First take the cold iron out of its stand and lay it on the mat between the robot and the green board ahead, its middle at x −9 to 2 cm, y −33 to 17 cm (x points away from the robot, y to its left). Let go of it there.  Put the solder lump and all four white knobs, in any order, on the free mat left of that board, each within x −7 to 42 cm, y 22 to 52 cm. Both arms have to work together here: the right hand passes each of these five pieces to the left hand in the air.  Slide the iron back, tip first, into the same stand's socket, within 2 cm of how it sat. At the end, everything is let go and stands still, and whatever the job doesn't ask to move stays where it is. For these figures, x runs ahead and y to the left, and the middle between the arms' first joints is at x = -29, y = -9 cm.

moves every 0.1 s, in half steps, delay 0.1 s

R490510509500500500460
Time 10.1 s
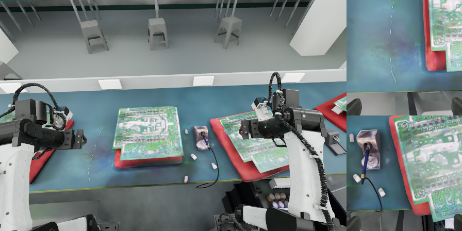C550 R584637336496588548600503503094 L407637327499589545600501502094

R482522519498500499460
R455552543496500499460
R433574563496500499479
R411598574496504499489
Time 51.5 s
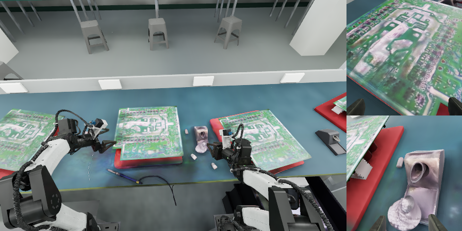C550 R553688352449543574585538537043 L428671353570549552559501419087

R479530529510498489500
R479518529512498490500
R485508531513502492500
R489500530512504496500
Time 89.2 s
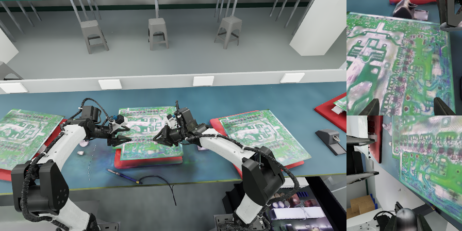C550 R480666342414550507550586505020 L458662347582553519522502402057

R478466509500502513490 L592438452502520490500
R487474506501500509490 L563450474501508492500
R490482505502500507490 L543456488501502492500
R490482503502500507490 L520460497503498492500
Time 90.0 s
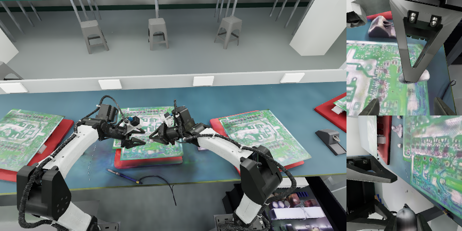C550 R477662343411545508546589505020 L471658342585551511513499401057

L501466492506500496500
L501470492505500498500
R502504501 L500478494
R502504501 L501488496
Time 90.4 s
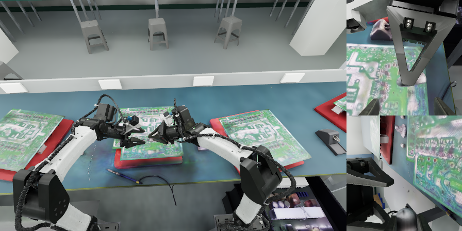C550 R477661343411544508545589505020 L471655341586550512514502401057

L501494498
L501494498
L501496498
hold
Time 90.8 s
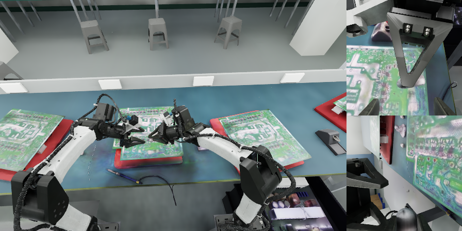C550 R477661343411544508545589505020 L471654342586550513514502401057

hold
hold
hold
hold
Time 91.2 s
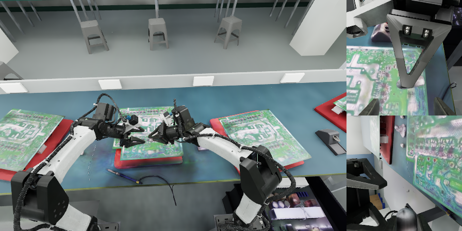C550 R477661343411544508545589505020 L471654341586550512513502401057

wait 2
L508506503498492499500
L514512503496486501500
L523518502494482500500
L524526504493482502500
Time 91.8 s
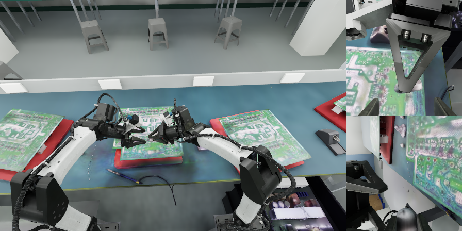C550 R477661343411544508545589505020 L474654340586549513516498401057

L521528512497480503500
L515528516499482504500
L511524517501486503500
L508520518503488503500
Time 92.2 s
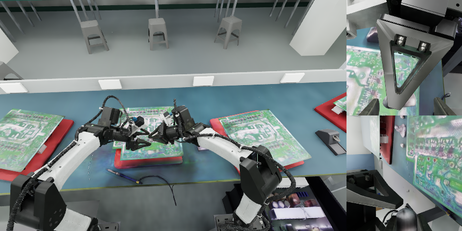C550 R477661343411544508545589505020 L478656339586549515520493402057

L509520516505492504500
L510526512505494504500
L509526512505494504500
L502528511502494505500
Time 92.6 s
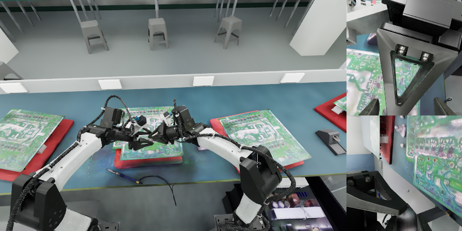C550 R477661343411544508545589505020 L480656340586548515520494402057

L498526512502494505500
L495526513502494505500
L495526513504494506500
L495526513504494506500
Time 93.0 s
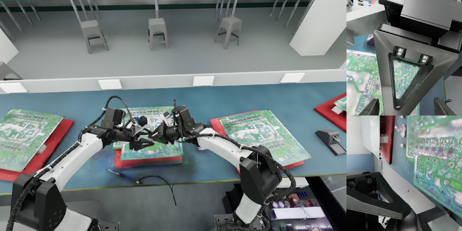C550 R477661343411544508545589506020 L481656340586548516521495402057

L494524511502494505500
L497516508
L498508506
L499502502
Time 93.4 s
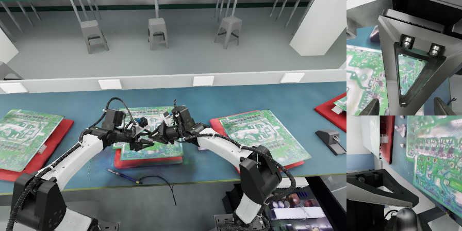C550 R477661343411544508545589506020 L480659341585550518523496403057

hold
hold
hold
L501502498498500499460
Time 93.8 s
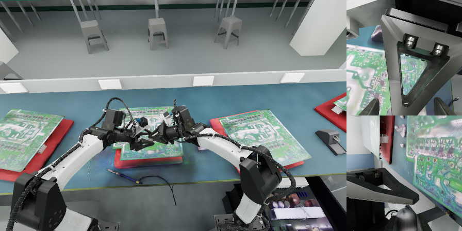C550 R477661343411544508545589506020 L480659341585550519524497403057

L501502498498500499460
L501500498498500499461
L501500498498502499466
L501500498498502499466
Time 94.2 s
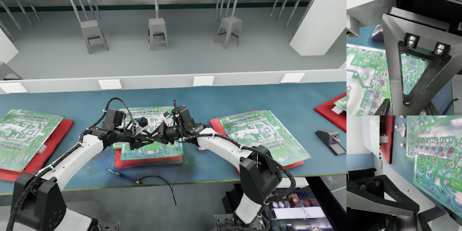C550 R477661343411544507545589506020 L480659341585550519524497403034

L501500498498502499466
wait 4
R500500500498502499520
R500500500498502499520
R500500500498502499517
hold
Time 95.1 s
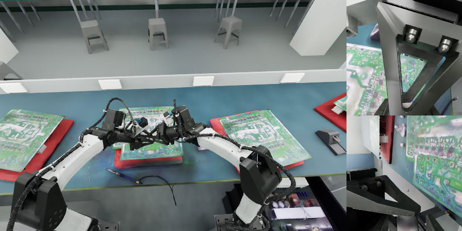C550 R477661343411545507545589506038 L480660341585550518523495403034

L501494503
L501494503
R508496501 L489494502
R517492500 L478494503
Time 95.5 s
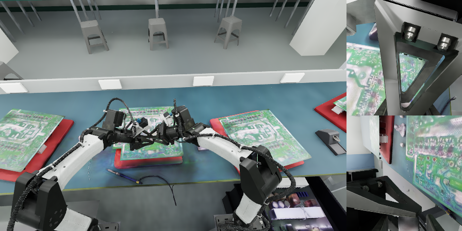C550 R477662342411545507545589504038 L480660341585550517523494403034

R541488504504502495500 L447498504504496501490
R560484505510502491500 L418500509504492501490
R591498525524508475496 L382510519504482501490
R610508538537512462500 L362518522503474503490
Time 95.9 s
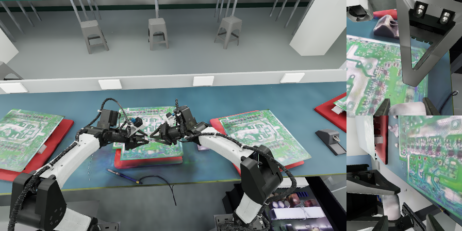C550 R483663344414550509550587503038 L469661344584550522528494404034

R623540559551518442500 L349530524502462505490
R632568576559524426500 L341546521501454504490
R641590587566526413500 L338552512500448506490
R649600592568530407500 L334544512507444509490
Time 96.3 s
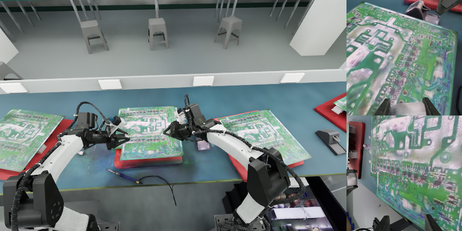C550 R500672355433568531574566515035 L444668349575552539551491415034

R647598594567530409500 L330536506510442512490
R638586601567528414500 L324536498510440514490
R608572595561522433500 L323538485507436515490
R584570586551518446500 L323542472505434515490
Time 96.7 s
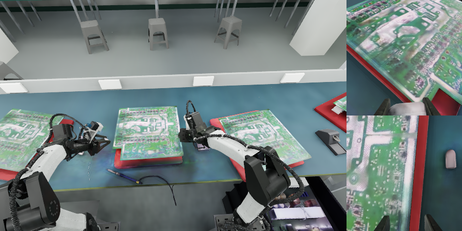C550 R520689365469578555595526517035 L416675349558554561575493434034

R556554563538512467500 L329542455503434516490
R540552536523510477500 L332540446503434516490
R524516528519506488500 L353548449503442516490
R513490528519504494500 L371558456503450516490
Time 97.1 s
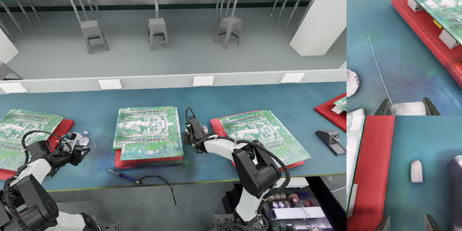C550 R526699370481575563598512515035 L390684341533556576593495463034

R510486525516504497500 L408570477503466514490
R510492519512504496500 L430584494500478511490
R512494515510504497500 L454576503499486508490
R512496515510502497500 L464556504501490509490
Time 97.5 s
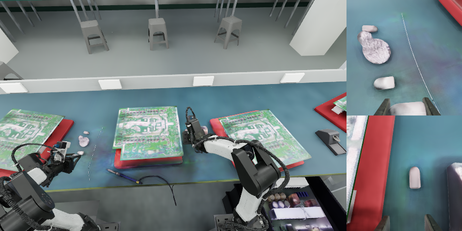C550 R526697372482573566598511515035 L380695339523557579597496474034

R511498510508502496500 L474526501503490510490
R509502505 L479514499503492510490
R506502502 L485512495500492506490
L488514491499492504490
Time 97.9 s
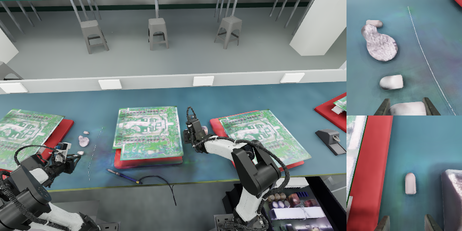C550 R527697373483571569598509515035 L378697341521556580597500475034

L491516488497492503490
R501504498 L491516488497492503490
R501504498 L493514489497492501490
L493508495497494501490
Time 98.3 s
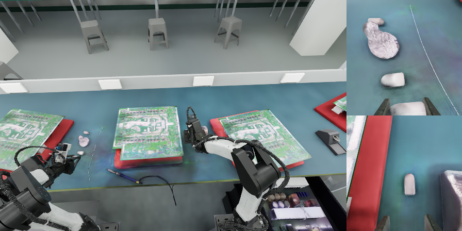C550 R527697373483571569599509515035 L378698340519556580597500477034

L494502498
hold
hold
hold
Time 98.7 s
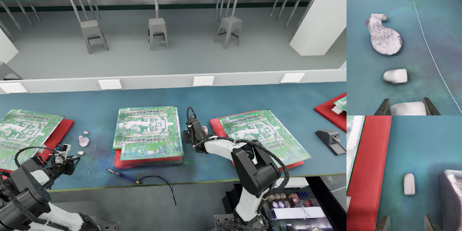C550 R527697373483571569599509515035 L377699339517557580598501478034

hold
R498510506496500501500 L499506502
R496520511494502500500 L499514504502500501490
R494532523489502500500 L498526506
R488526534491502501500 L501534504
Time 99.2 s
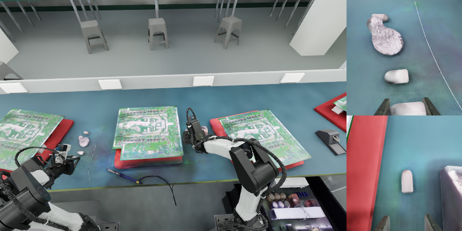C550 R528702373486574566599507514035 L376700340517557581598501479034

R486508539 L501530504
R483498534 L501522504
R483496530501498504500 L501514504
R481494529502496505500 L503514503
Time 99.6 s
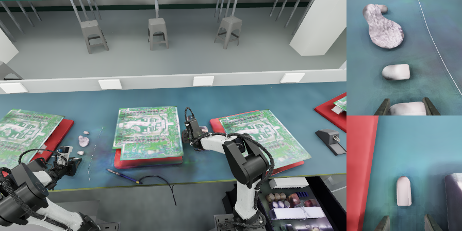C550 R528706378487575565599507512035 L376704340517557581598501479034

R482494527502496505500 L505512504
R482488525504496506500 L506512502
R482486525504496506500 L506508502
R483486524504496506500 L506506502
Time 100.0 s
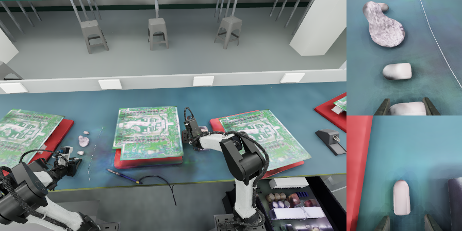C550 R528709379488576564599506512035 L376705340516556581598502479034

R485488524504498506500 L508506503
R486490522504498506500 L508506503
R485490518502498505500 L506506500
R486490514502498505500 L504504499
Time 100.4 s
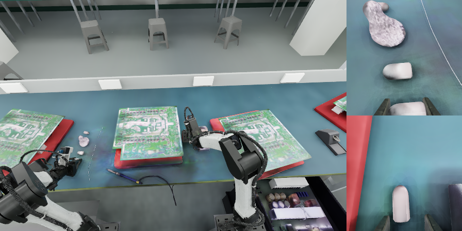C550 R528709381488575565599506511035 L376706340516556581598502479034

R487490512
R487490512
R487490512
R488490510
